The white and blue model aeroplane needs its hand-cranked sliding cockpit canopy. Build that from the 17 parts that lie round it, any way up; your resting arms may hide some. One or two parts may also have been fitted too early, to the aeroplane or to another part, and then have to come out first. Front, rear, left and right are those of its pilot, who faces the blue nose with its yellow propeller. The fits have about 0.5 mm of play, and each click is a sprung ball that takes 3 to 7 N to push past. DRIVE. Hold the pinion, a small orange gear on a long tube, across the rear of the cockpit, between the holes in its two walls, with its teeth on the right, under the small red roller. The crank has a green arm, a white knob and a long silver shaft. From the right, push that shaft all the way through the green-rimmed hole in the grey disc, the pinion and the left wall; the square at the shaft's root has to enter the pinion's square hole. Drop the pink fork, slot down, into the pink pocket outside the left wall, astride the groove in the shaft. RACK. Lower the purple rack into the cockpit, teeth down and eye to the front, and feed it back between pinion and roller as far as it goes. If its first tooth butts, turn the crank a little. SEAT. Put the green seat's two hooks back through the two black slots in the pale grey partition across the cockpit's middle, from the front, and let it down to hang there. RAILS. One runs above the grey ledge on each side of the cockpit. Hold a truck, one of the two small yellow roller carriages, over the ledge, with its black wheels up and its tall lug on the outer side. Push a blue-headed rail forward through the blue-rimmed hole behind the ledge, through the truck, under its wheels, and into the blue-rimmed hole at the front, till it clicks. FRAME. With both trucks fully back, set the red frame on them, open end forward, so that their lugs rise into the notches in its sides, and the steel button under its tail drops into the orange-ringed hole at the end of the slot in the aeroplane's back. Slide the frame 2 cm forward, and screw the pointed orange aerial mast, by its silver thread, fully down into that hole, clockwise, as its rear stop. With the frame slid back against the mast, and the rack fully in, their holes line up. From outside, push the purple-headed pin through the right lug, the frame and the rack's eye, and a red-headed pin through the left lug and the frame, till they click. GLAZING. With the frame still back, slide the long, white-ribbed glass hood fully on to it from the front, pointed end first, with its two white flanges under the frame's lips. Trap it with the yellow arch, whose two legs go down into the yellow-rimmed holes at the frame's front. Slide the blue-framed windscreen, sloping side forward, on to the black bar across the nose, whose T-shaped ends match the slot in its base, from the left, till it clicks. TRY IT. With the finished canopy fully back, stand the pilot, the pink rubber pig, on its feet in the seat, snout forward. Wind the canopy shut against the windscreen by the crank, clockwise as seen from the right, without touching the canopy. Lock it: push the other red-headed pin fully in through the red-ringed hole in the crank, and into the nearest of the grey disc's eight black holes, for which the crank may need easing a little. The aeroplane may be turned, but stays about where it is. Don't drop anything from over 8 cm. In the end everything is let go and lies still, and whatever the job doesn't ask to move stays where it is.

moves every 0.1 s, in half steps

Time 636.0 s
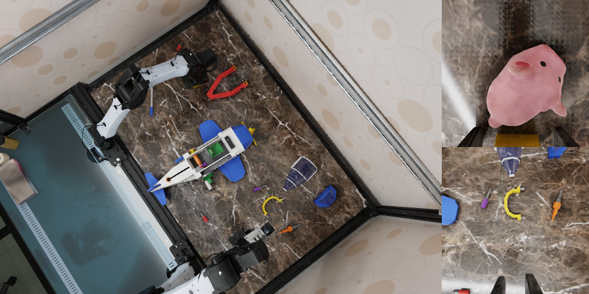C581 R535774219539585534565501424017 L479835373500600502594499534058

L497504493500500500460
L497504493500500500460
L494504491499500502460
L493504490498500503468
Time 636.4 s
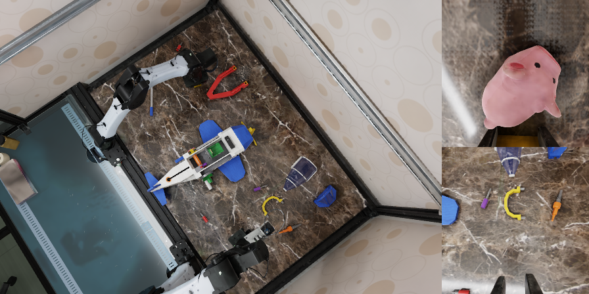C581 R535774219539585534565501424017 L480835374501600503594498534033

L493504490498500503468
L494504491498500503468
L493504490
L494504491
L493504490
L494504491
L494504491
L493502490
L494504491
L493504490
L493494490
L493484490
L493458490
L493430490
L496382492503502495490
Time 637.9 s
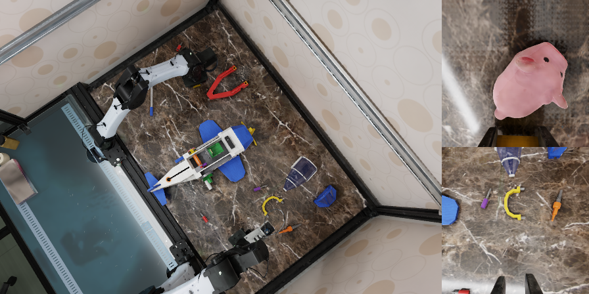C581 R535774219539585534565501424017 L479832373499600502594500535033

L501344496509502487490
L499314492513502482490
L500290493515502479490
L510294475516508477490
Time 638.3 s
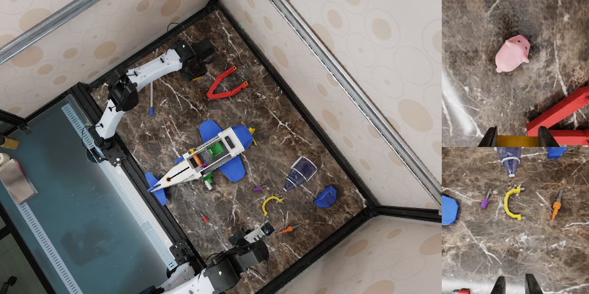C581 R535774219539585534565501424017 L481810374507599508593491534033

L515312452514516480490
L532362407508530489490
L548400375505542493490
L553432354503550495490
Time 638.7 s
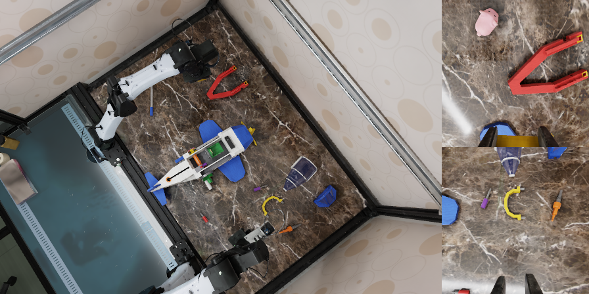C581 R535774219539585534565501424017 L489792362515598511596483520033

L552446348503554495490
L538450350502554494490
L529444353503554490490
L520442352504554488490
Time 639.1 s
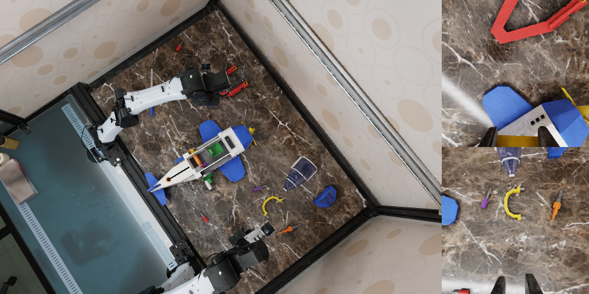C581 R535774219539585534565501424017 L497791337516599507599485493033

L514442347502554487490
L510448342502556487490
L509456344499556487490
L503464345500556490490
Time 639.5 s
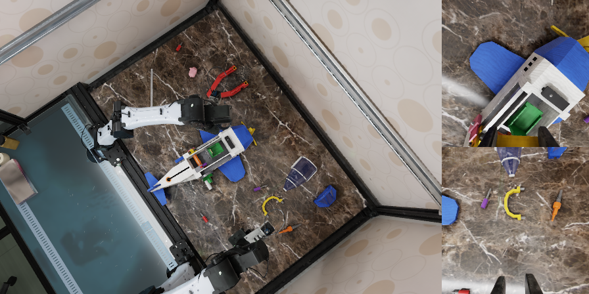C581 R535774219539585534565501424017 L499788311517598503593485465033

L500466345499556492490
L496470344497556493490
L494472343496556492490
L486486345496554495490
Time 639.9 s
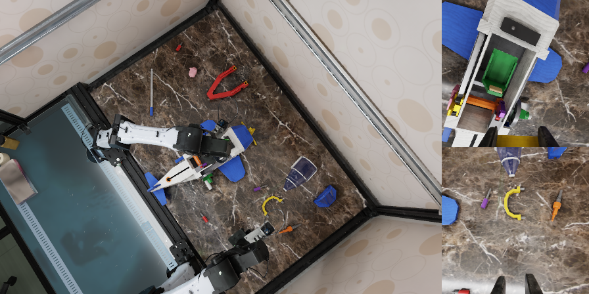C581 R535774219539585534565501424017 L499785286521598499578482441033

L475502347497554500490
L461510349499554504490
L452508350499556504490
L444524362498552506490
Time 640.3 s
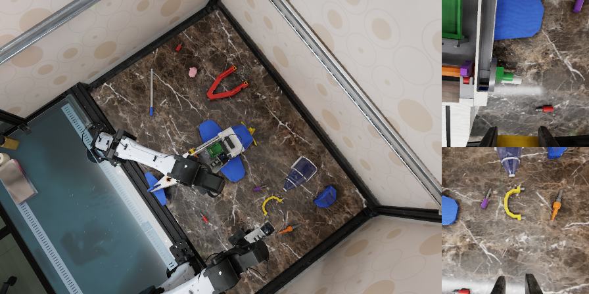C581 R535774219539585534565501424017 L493789261517598495560486421033

L442540375500550507490
L457584415501536513490
L477616446502524514490
L498638472502512514490
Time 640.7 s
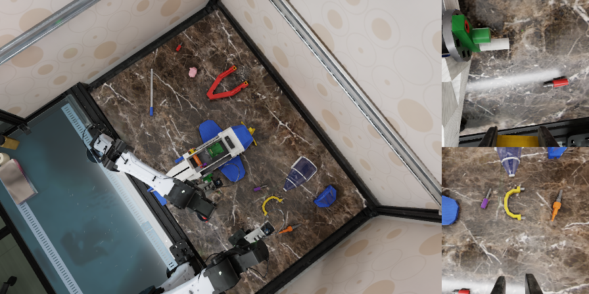C581 R535774219539585534565501424017 L483804248506600498545495411033

L513646482502506511490
L516636482500504507490
L517620483497504505490
L517582483494504498490
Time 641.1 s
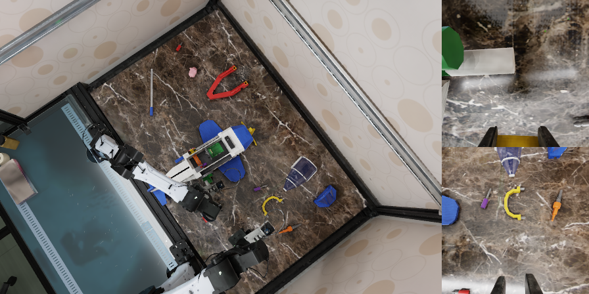C581 R535774219539585534565501424017 L483827249498600503545504411033

L516554482491504496490
L514528483492504494490
L512516484491504496490
L507510487492504497490
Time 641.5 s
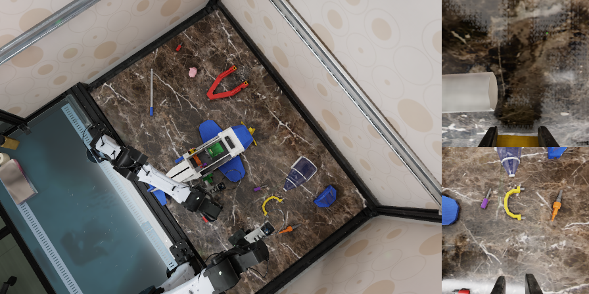C581 R535774219539585534565501424017 L485833247500600502545501411033

L501506491494504501490
L499504492494504501490
L499500492494504501490
L499500492494504501490
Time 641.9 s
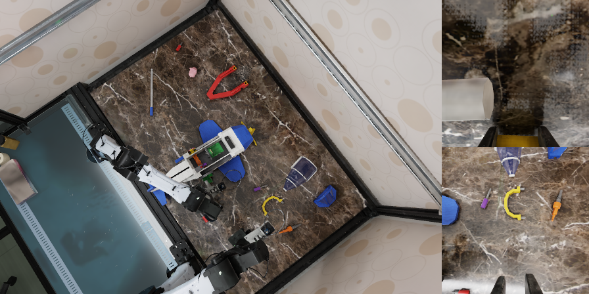C581 R535774219539585534565501424017 L485833247501600501545501411033

L497498493496504502490
L497500493496504502490
L497498493496504502490
L497498493496504502490
L497498493496504502490
L497498493496504502490
L497498493496504502490
L497498493
L499498494
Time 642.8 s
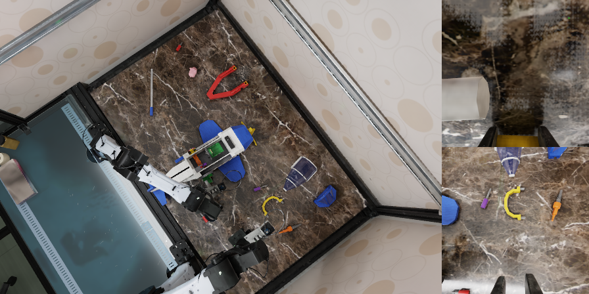C581 R535774219539585534565501424017 L485834247500600500544500410033

L498498496
L500498497
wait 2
L500502500
L500508500
L500512500
